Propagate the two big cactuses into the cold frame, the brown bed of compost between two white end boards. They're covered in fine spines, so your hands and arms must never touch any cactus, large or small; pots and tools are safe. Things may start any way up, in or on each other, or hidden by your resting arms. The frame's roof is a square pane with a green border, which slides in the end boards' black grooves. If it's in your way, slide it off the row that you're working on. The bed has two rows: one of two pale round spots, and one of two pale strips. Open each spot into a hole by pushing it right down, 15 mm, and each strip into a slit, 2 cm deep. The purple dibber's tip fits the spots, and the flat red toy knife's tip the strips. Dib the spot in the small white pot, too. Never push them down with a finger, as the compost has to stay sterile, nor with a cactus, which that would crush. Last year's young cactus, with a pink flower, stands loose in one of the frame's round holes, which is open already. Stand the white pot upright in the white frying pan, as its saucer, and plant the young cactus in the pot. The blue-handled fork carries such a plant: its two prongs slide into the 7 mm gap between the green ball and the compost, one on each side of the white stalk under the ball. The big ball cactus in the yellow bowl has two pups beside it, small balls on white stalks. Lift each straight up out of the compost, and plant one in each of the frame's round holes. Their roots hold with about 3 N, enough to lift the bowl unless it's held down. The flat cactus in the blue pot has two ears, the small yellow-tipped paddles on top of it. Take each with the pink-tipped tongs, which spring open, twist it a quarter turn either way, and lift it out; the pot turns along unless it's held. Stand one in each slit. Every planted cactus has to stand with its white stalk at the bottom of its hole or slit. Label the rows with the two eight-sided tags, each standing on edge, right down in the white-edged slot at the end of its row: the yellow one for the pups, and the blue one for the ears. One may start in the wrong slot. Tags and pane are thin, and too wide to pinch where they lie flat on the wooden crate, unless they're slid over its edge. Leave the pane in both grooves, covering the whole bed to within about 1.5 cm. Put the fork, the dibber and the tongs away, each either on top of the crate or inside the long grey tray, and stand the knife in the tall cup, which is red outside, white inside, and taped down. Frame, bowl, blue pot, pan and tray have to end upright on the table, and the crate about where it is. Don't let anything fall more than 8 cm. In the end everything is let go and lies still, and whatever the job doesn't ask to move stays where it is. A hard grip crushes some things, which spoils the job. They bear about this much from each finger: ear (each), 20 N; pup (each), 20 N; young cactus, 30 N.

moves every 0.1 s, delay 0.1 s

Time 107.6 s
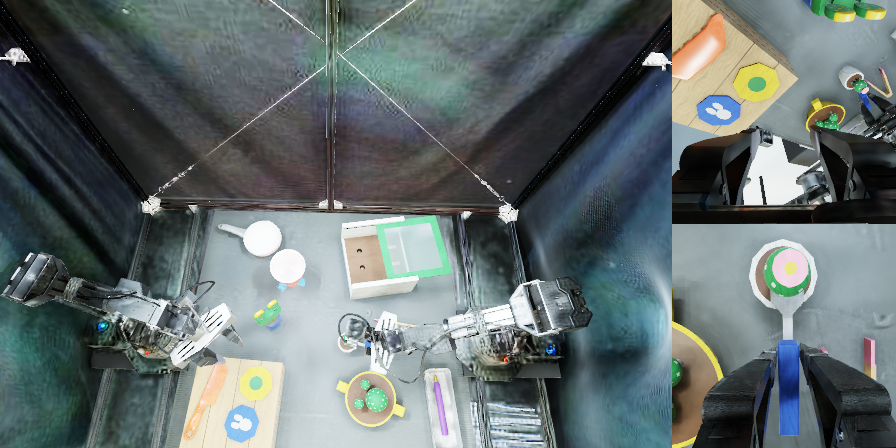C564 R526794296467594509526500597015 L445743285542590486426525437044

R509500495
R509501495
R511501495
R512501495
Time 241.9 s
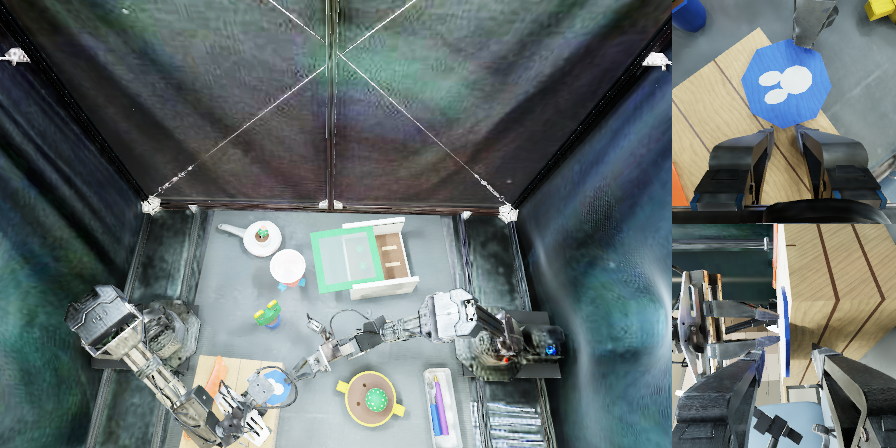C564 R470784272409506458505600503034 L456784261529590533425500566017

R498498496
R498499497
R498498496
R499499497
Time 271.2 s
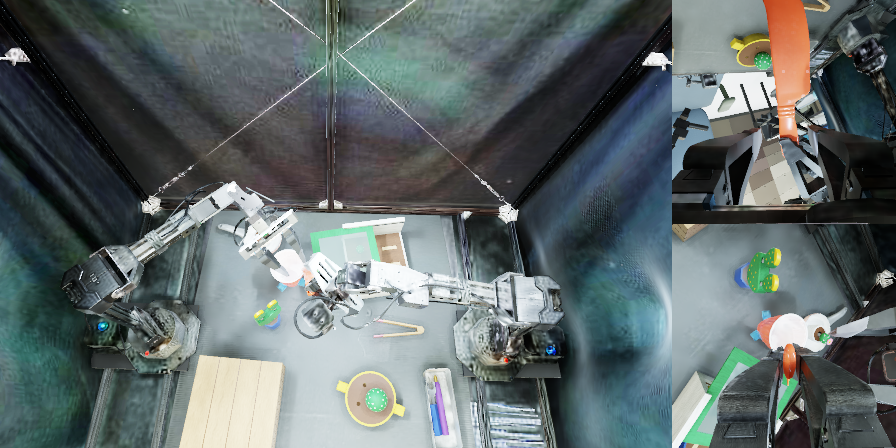C564 R486727317442581510437448558004 L479727329562553442422539452041

L475509493513506487507
L477512493513506487507
L477513492513506488500
R511501511498503499497 L479515491513505488506
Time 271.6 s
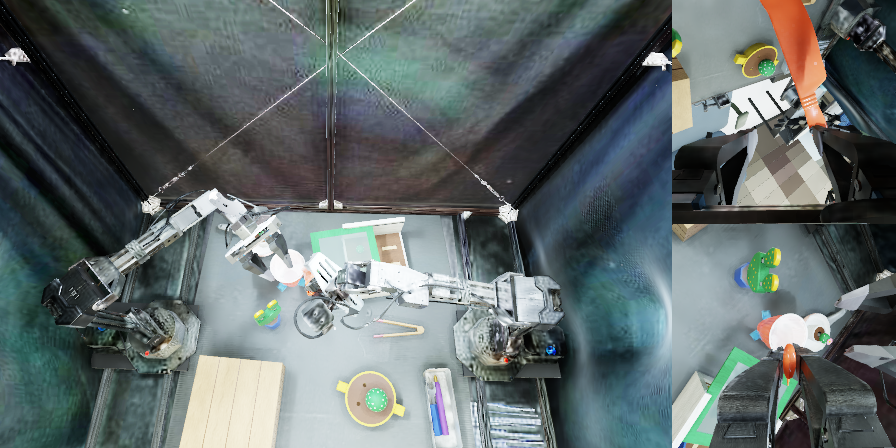C564 R486727317442581510437448558004 L471729326566552446427561469050

R521501521495505498497 L480515490513505488500
R520502520495505498497 L487512493508503493500
R522503522495505498497 L490512495506502495500
R527504523494505498497 L490512494507503494500
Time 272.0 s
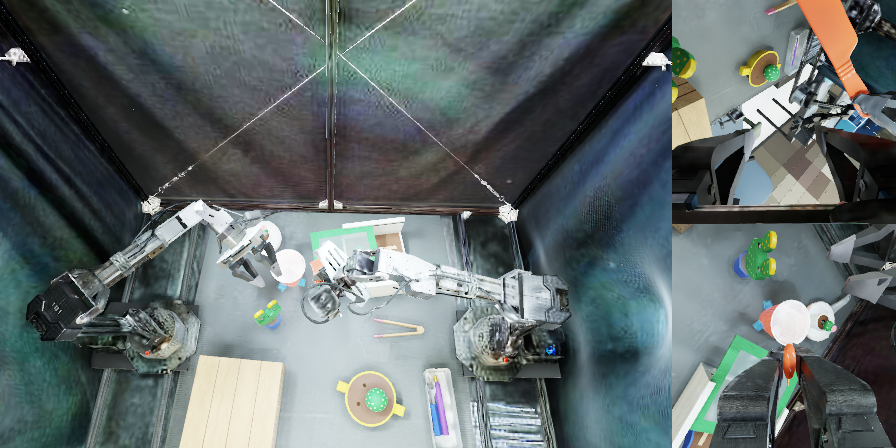C564 R491726322443581510441451564004 L465732323569551449434574484054

R531505526493506497497 L488513494508504493500
R524505522494505497497 L491510496505502495500
R524507520494505497497 L491511495505502495507
R527507520493505498497 L490513494507503494507
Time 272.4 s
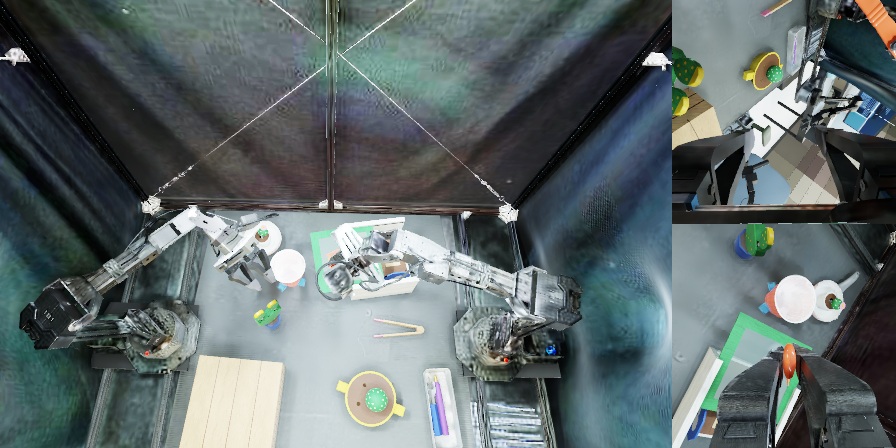C564 R500726331444583508445456571004 L462735321571550450440580495056

R532507525492507498497 L488513494508503493500
R524507521494506498497 L491511496505502496500
R524508519494505498497 L491511496505502496500
R527509519493505498497 L491512495506502494500
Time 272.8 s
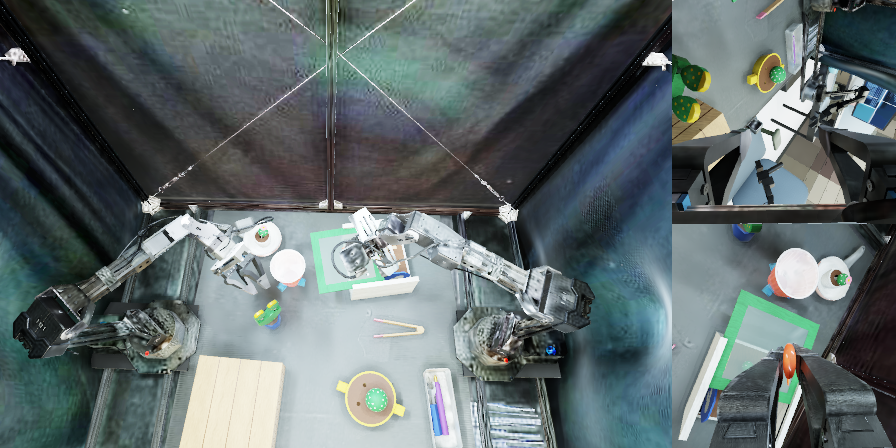C564 R509726339445584506451462578004 L459737319573549452447585506060

R532508524492506498497 L489514493508503493500
R524509519494505498497 L492511496505502496500
R524509518494505498497 L491511495505502496505
R526510516493505498497 L490514494506503494505
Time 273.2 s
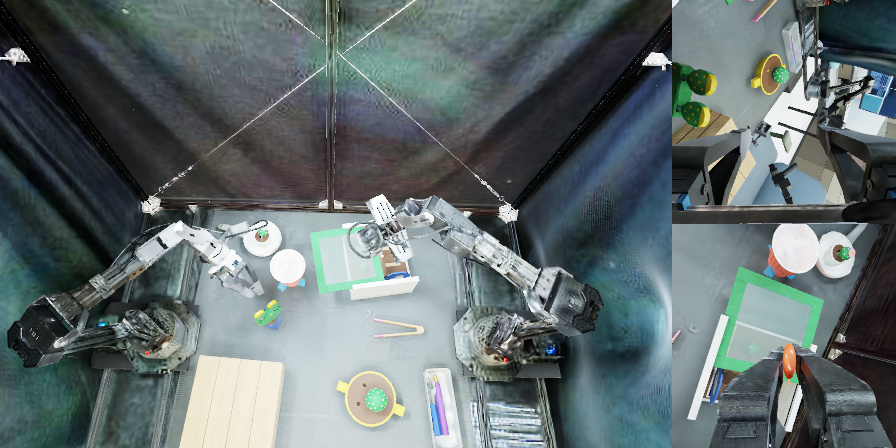C564 R518727346446584505456467584004 L456739317575547454455588517061

R532509523492507498497 L489515493507503493500
R525509517494505499497 L492512495505502496500
R524512517493505499497 L492513495505502496500
R525515517492505499497 L491515494506503494500
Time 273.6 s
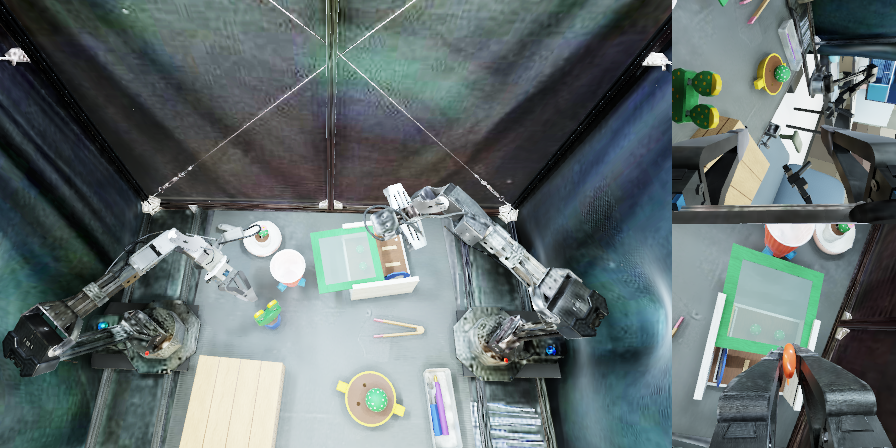C564 R527728354447585504463473589004 L453742315577546455464589528065

R530517522490507500497 L491517494507503493500
R523515517492505500497 L493514495504502496500
R518522514491505501497 L495512496503501497500
R514529514489505502497 L495513496503501497500
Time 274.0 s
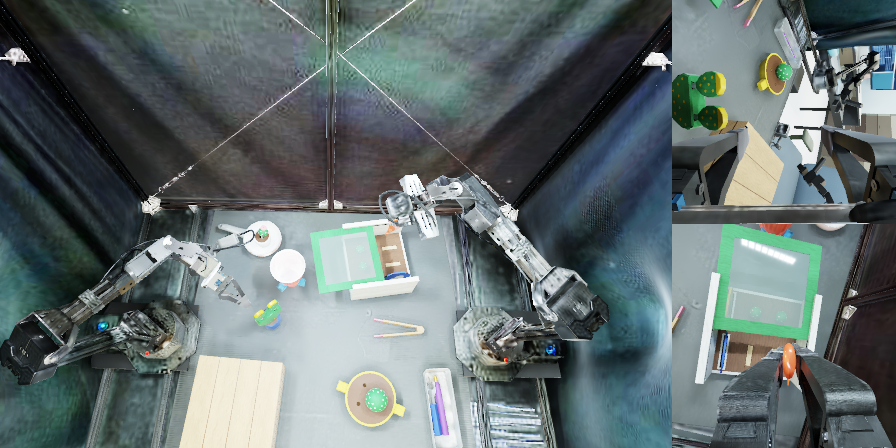C564 R536731361446584501470480593004 L450745313578544456472588538065

R517535519487506503497 L494514496504501497500
R513528515490505502497 L496512497
R507528512490505503497 L498509499
R501529509490504504497 L499507500
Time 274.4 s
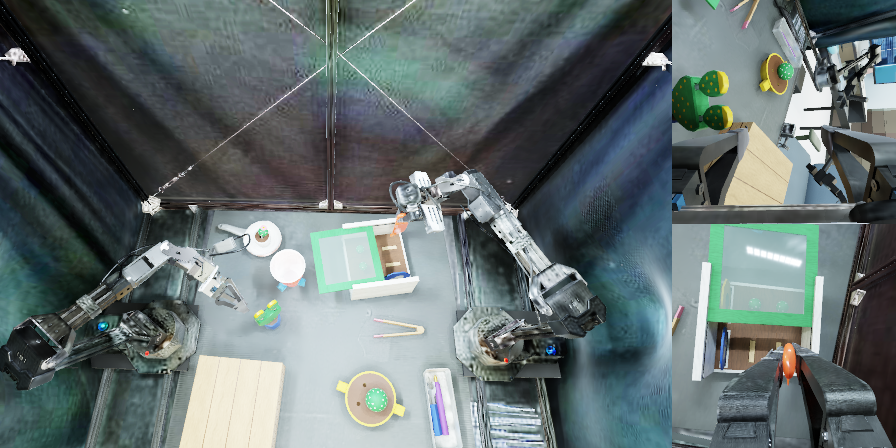C564 R541738367443582497478488597004 L449747311579543457477587544065

R501530510489504504497 L499506500
R502527509490503504497 L499507500
R502523507492502503497 L499507500
R501521503494501502497 L499505500
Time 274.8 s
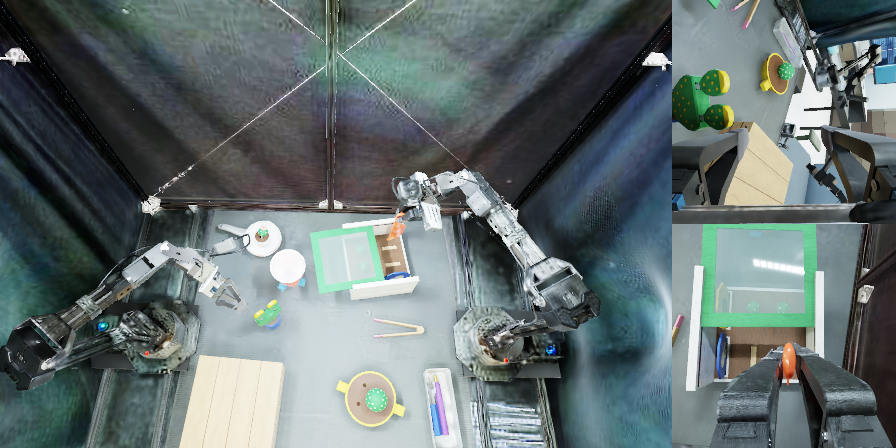C564 R542745370439579493483495598004 L449747311579543457477587543065

R500519501495501501497 L500503500
R500518500496501501497 L500502500
R501518500496500501497
R500517500496500501497
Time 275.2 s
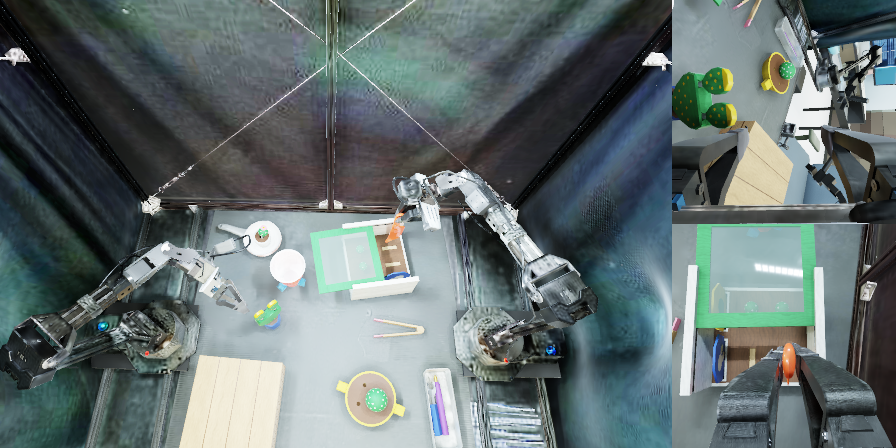C564 R542749372437578492484497599004 L449748311579543457476587542065

R500516500496501501497
R500513499496500501497
R501511498497500500497
R501510498497500500497
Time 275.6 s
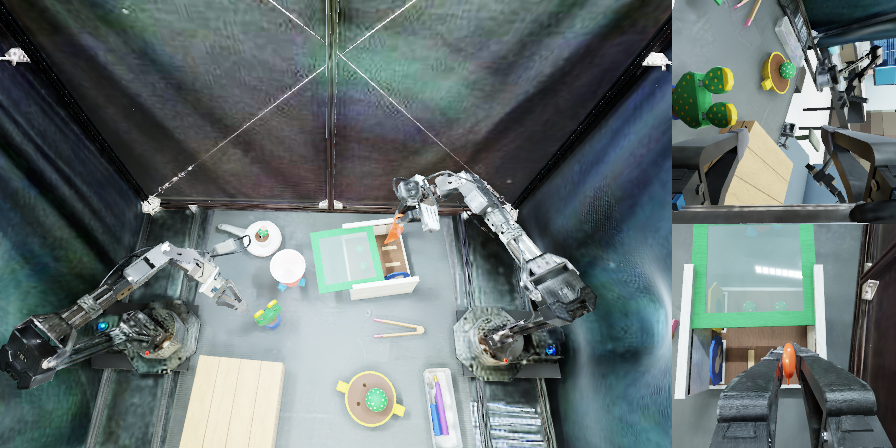C564 R542751372436577492485498599004 L449748311579543457476587542065

R501509498497500500497
R500508497497499500497
R500508497497499500497
R501507498
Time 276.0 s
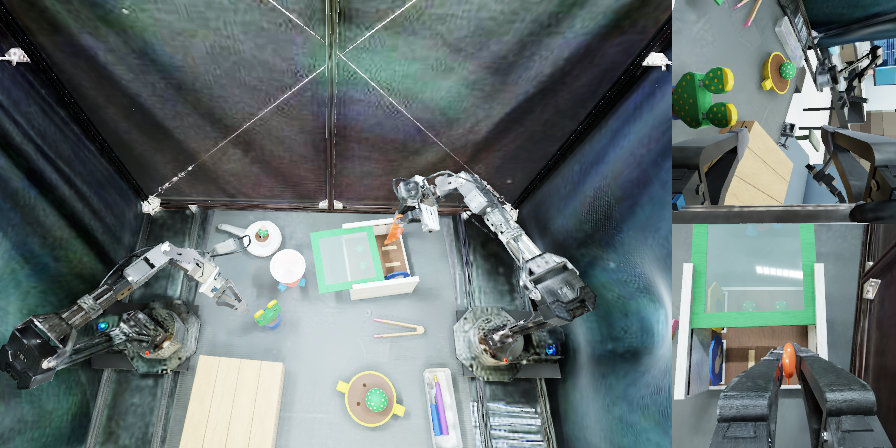C564 R542752372436577491485499599004 L449748311579543457476587542065

R501504498
R500502499
hold
hold
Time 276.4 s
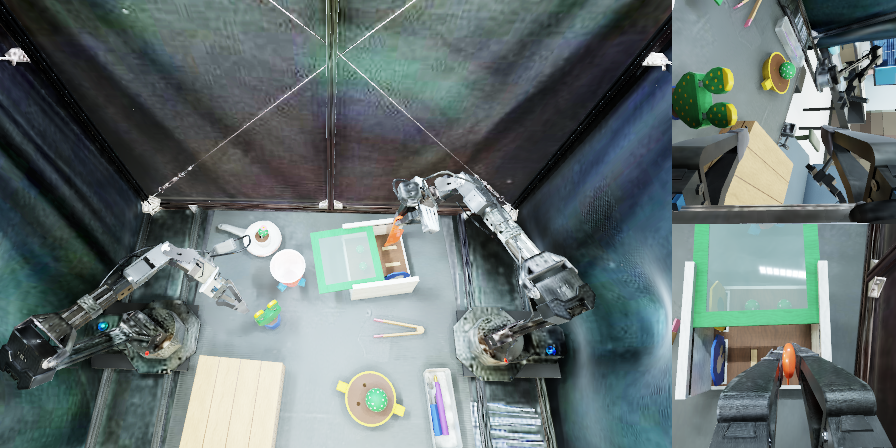C564 R542753372436576490485501599004 L449748311579543457476587542065

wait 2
R501501499
R503504497
R502507498
R502508499
R502509499500501499497
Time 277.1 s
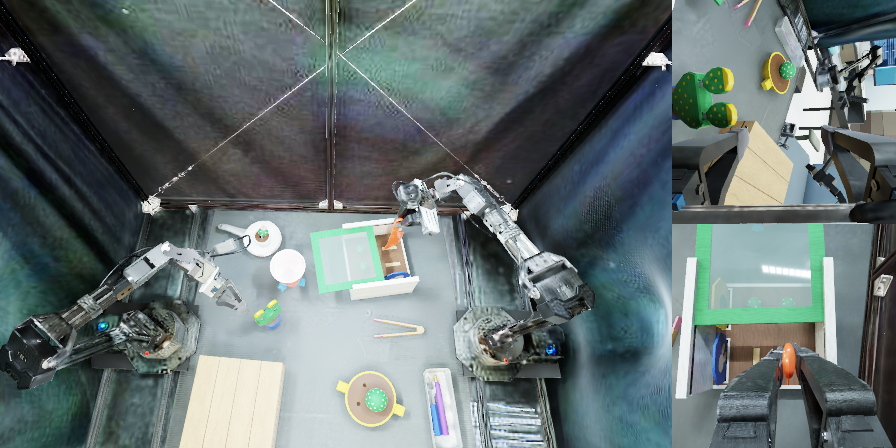C564 R543755371437576489484502599004 L449748311579543457476587542065

R503510498499501498497
R503513498
R503514498
R503511498
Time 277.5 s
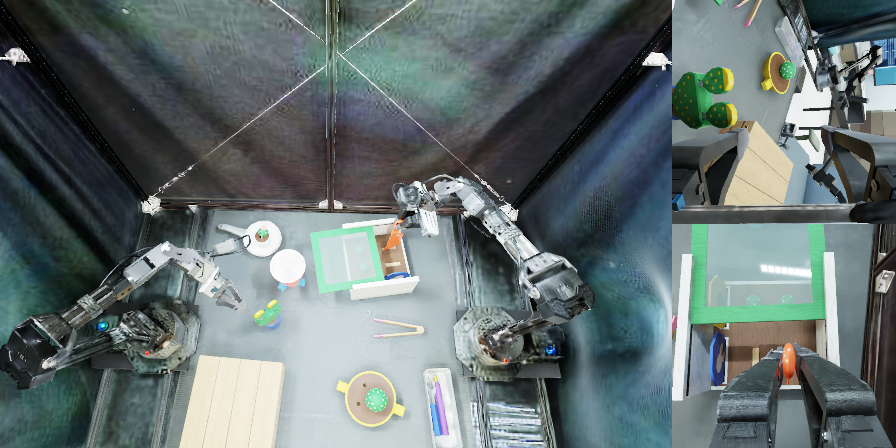C564 R543758371437577489485502599004 L449748311579543457476587542065

R503511498
R503512498
R503512499499499498497
R503512498
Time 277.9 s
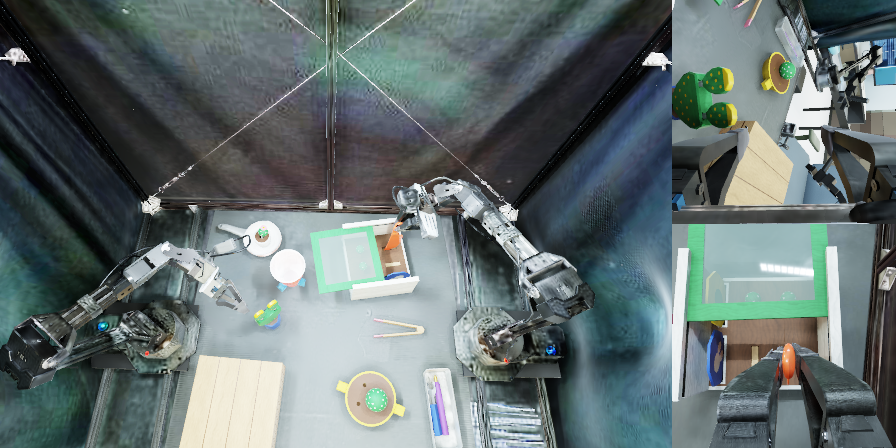C564 R543760371437577489485501599004 L449748311579543457476587542065

R503513498
R503513498
R503512498
R503511498498500498497
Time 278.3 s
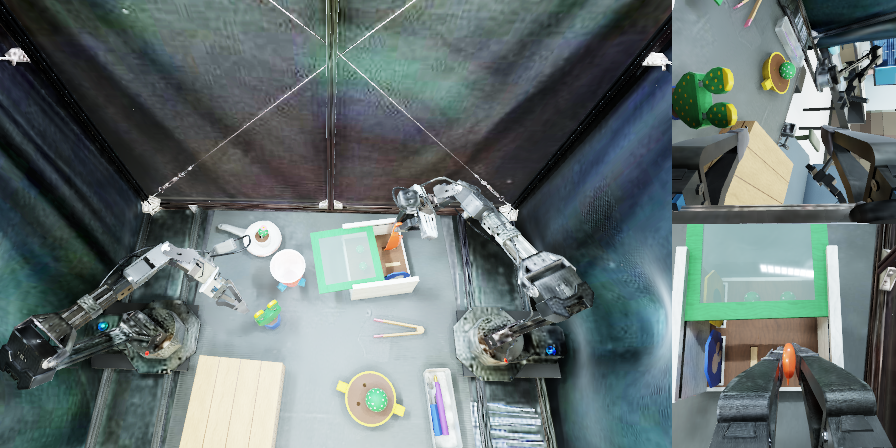C564 R543761371436576489485501599004 L449748311579543457476587542065

R504510498498500497497
R504511497498500497497
R504511498498500497497
R504511498498500497497
R504511498498500497497
R503511497498499497497
R504511498498500497497
R502502500500500498497
R500495501501500499497
R500485501
R501476501
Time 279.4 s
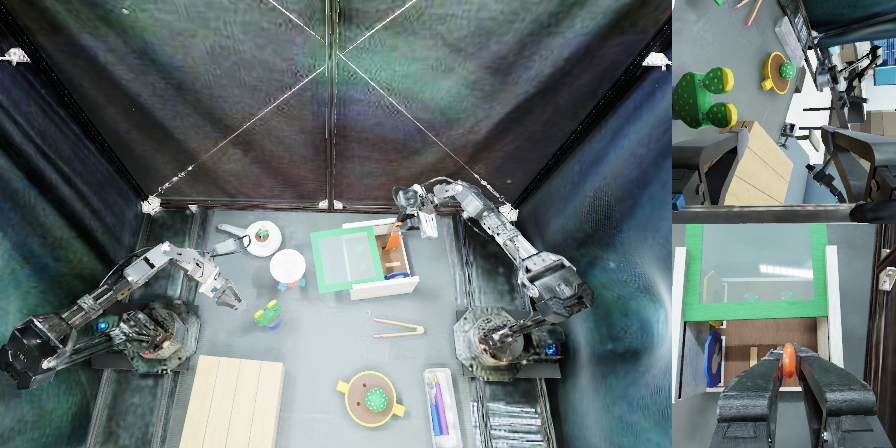C564 R543761371436576489485501599004 L449748311579543457476587542065

R499468501
R499464500
R503466493
R506469486502501500497
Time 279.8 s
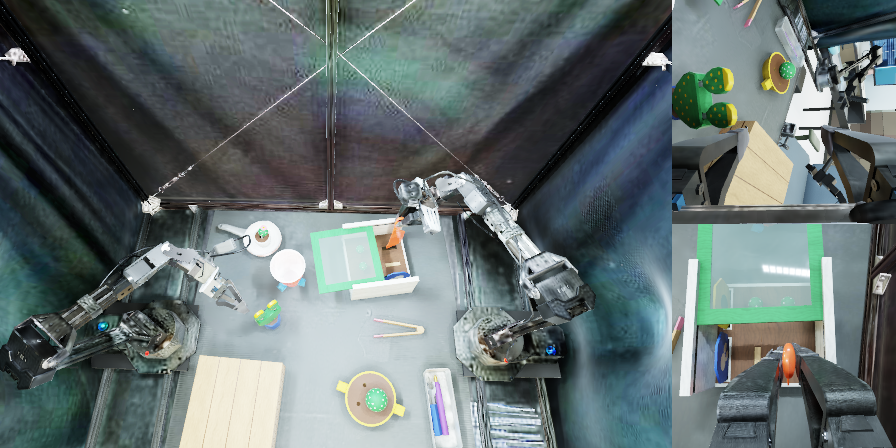C564 R543753371437577488485502599004 L449748311579543457476587542065

R505483480
R502495478
R500504477500501499497
R499506479
